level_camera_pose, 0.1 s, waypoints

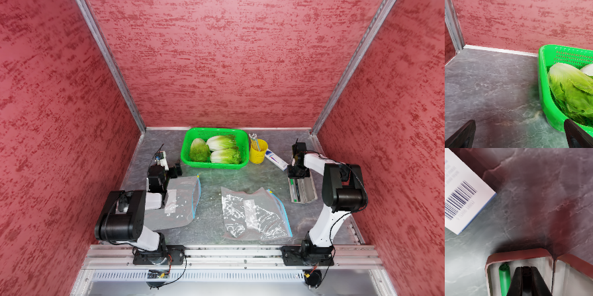R 402 852 491, 20 96 19, 98 -19 -10, 10. L -264 758 515, -2 30 95, 99 -12 6, 93. Camera 882, 0 78 63, 100 -1 0
R601713373520596519598481490010 L434689379498530595599488506093

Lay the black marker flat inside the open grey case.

R600711373519596521598482490000
